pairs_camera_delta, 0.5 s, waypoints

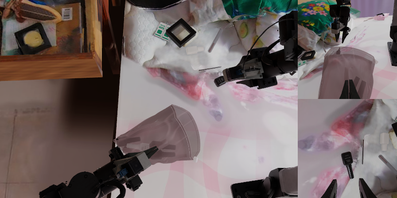R 251 -67 787, -48 15 87, -23 -97 4, 36. L 10 120 657, 84 -46 30, 51 85 -11, 3. Camera 815, 0 -29 -96

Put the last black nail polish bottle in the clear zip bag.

R: position x=+5 y=-6 z=+5 rotation rx=+0.6 ry=+0.8 rz=-0.6 grip=+1 | L: position x=+0 y=+0 z=+0 rotation rx=-0.2 ry=-0.1 rz=+0.6 grip=-3
